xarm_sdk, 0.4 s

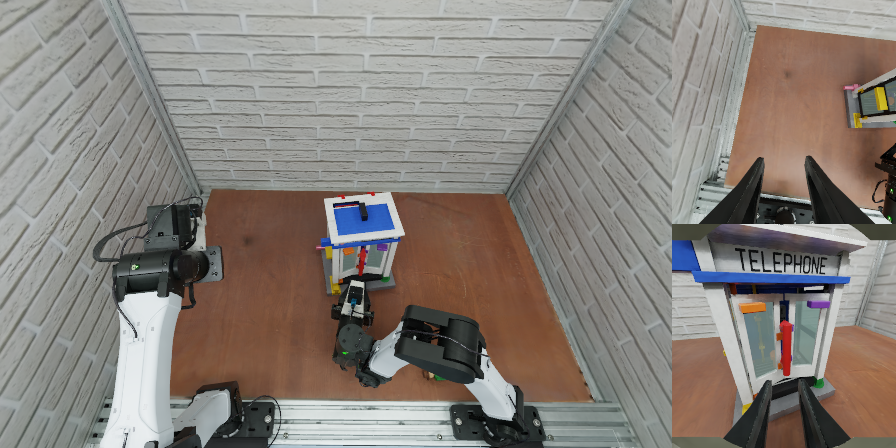R 287 10 126, 98 -18 1, -18 -98 -2, 27. L 248 339 291, 56 8 -83, 14 -99 0, 41. Camera -121 68 897, 62 0 -78, 1 -100 1
right.set_servo_cartesian([287.4, 10.2, 125.8, -62.9, -88.8, -127.7])
right.set_gripper_position(257)
left.set_servo_cartesian([248.4, 339.2, 291.3, -180.0, -34.2, 7.8])
left.set_gripper_position(390)

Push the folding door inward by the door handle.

right.set_servo_cartesian([307.6, 5.0, 129.7, -85.9, -89.0, -105.5])
right.set_gripper_position(249)
left.set_servo_cartesian([248.4, 339.2, 291.5, -180.0, -34.3, 7.8])
left.set_gripper_position(389)
